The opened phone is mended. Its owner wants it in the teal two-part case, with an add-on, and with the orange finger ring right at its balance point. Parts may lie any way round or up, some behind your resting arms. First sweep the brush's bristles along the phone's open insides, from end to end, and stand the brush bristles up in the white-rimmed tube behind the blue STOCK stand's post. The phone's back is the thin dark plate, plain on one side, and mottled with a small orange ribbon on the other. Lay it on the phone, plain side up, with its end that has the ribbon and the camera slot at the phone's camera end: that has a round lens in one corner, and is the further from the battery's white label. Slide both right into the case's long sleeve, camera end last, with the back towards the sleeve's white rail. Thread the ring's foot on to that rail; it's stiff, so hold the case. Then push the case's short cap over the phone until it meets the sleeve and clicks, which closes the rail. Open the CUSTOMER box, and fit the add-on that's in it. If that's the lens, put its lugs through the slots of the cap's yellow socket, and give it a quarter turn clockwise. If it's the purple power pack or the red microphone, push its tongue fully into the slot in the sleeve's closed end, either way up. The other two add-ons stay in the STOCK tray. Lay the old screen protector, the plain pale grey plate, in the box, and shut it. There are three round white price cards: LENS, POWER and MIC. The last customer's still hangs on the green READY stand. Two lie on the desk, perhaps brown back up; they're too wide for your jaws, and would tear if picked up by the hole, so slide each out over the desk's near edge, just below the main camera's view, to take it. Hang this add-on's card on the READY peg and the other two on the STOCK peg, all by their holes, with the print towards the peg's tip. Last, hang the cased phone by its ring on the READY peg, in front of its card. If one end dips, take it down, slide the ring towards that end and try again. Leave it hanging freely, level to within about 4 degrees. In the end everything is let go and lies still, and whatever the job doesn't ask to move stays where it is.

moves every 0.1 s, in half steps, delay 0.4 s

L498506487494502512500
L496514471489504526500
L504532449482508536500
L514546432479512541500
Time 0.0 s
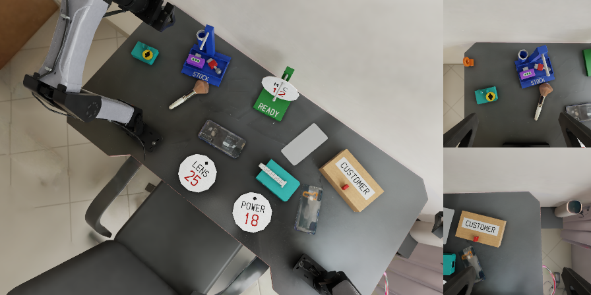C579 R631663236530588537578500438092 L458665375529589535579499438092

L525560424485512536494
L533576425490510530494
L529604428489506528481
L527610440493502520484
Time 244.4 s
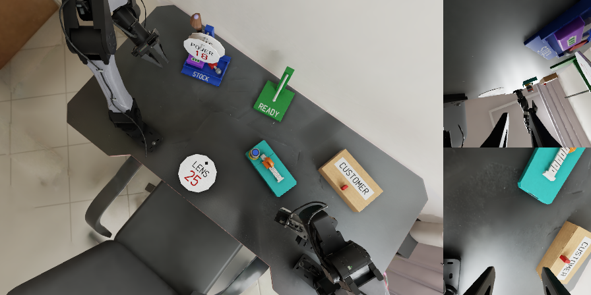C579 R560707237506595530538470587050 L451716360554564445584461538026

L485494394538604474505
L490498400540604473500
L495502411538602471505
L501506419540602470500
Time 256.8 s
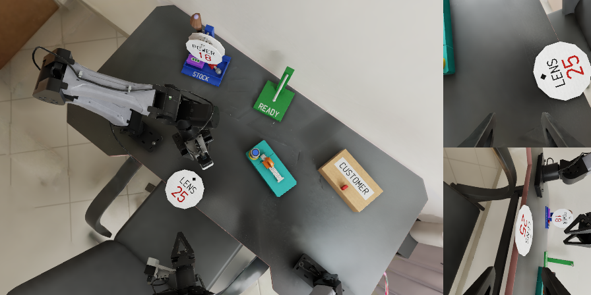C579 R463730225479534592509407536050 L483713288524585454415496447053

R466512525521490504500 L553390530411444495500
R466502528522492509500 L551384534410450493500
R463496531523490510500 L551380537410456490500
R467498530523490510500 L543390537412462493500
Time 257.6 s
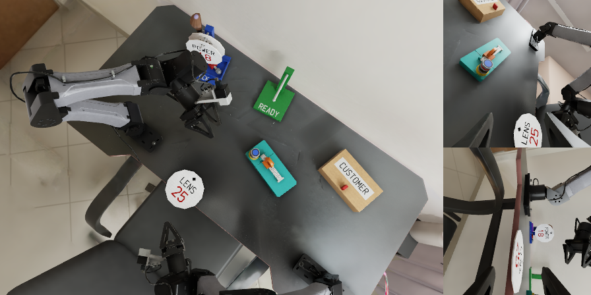C579 R453735234471513595503401515050 L495693302563543435472435429059

R491508524517492500500 L516456518464490502500
R494506515512492499500 L512462516478492497500
R495500506507494502500 L510460513493494490500
R493494500505494506500 L507462510500496487500
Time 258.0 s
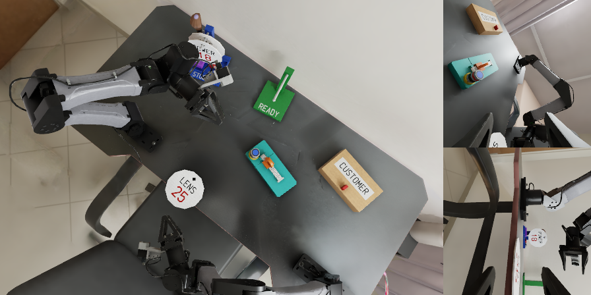C579 R451737239468505595500400506050 L499687307572524435488412454059

R493496498503494508500 L506466508504498485500
R493496498502496509500 L506468508505498484500
R495498496502496509500 L506466508507498482500
R496498498502496509500 L506468508507500482500
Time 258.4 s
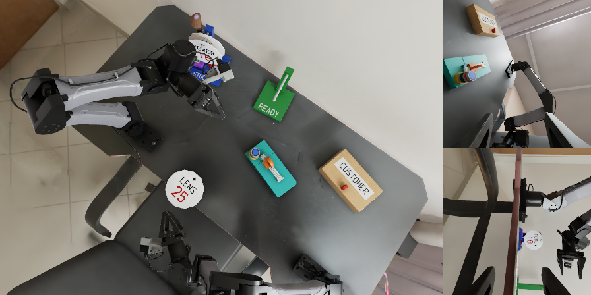C579 R451738242467502594495400501050 L500685308574520436495406465059

R496498498502496509500 L506470508508500484500
R496500498502496509500 L505472506508500484500
R497502500500498507500 L502476503508500487500
R499506498 L501478502506502488500
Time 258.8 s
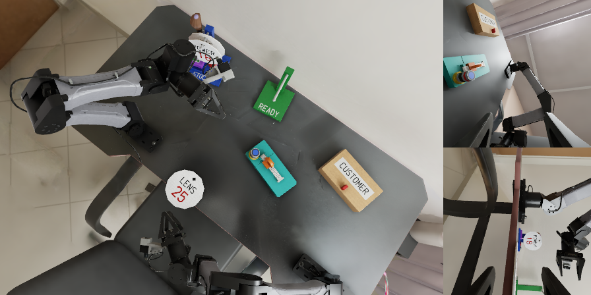C579 R451738242466502594495400500050 L500684308574519436495406466059

L501484502504502492500
L500490500
R497496500 L502494499
L502494499
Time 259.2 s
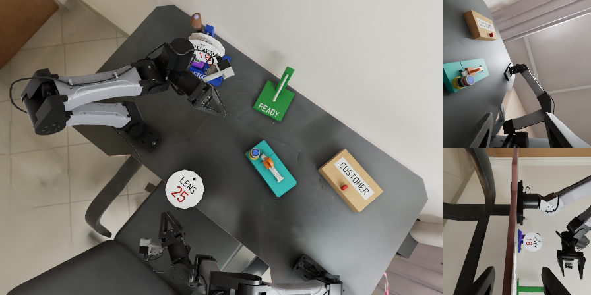C579 R451738242465501594498400500050 L501682309576517437491407464059

L502496499
hold
hold
hold
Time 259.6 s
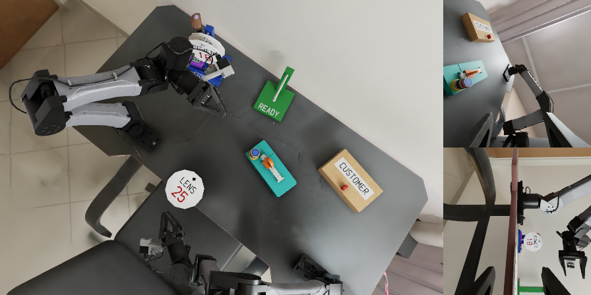C579 R451738242465500594499400500050 L501681309576516436489408464059

hold
R511508514500498497500
R522514529499498496500
R530514543
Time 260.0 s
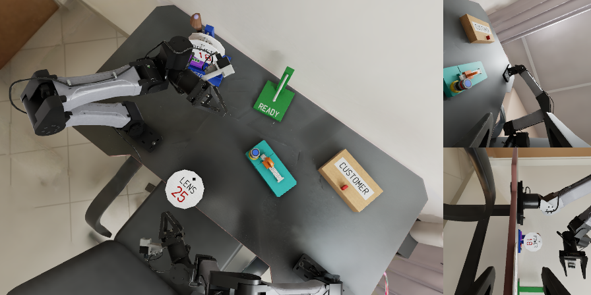C579 R451738242465500594499400500050 L501680309576516436488408463059

R537516549
R531510542498500497491
R524506532499498498491
R518502524500498500484
R514498522500500503488
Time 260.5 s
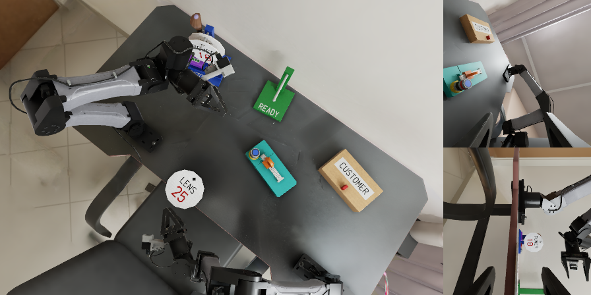C579 R453739246465501594497400500050 L501680309576516436488408463059

R508492517501500504494
R503490510501500504500
R501490504
R501490502
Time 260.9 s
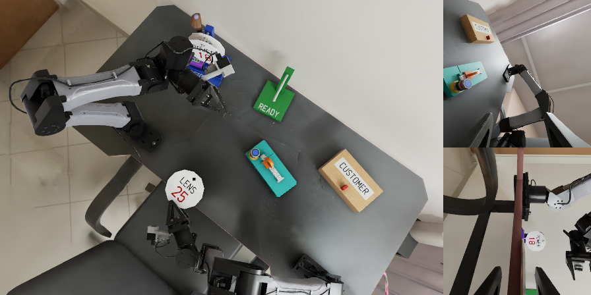C579 R456741252465502594496400500034 L501680309576516436488408463059

R502490503
R502490503
R502490503
R502490503
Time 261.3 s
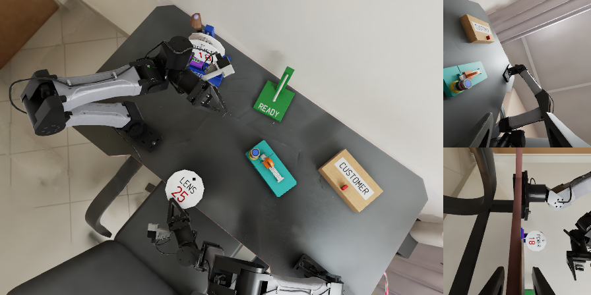C579 R456740253465501594497400500031 L501680309576516436488408463059

R502492503
R502492503
R501494502
R501494502
R502496499
R502496499
R502496499
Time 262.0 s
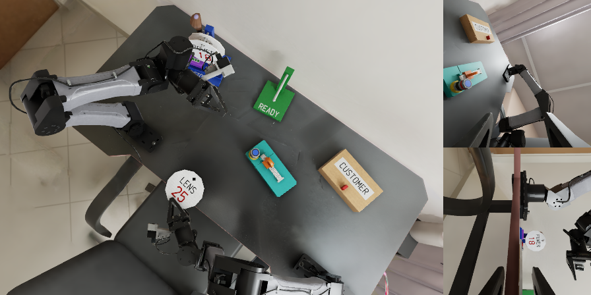C579 R456740254465501594498400500031 L501680309576516436488408463059

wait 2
R500496500
R500494500
R498494501
R497494500
R498494501
R498494501
